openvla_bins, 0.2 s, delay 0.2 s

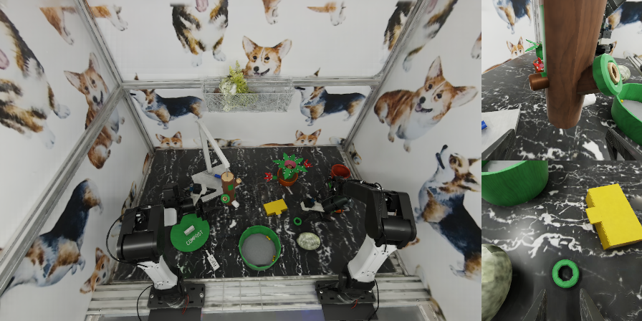R 286 246 900, -69 53 49, -11 -75 65, 31. L -107 165 874, 95 -15 29, 31 70 -65, 90. Camera 893, -1 -66 -75

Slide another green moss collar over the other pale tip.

128 128 128 128 128 128 86 128 128 128 129 129 128 242
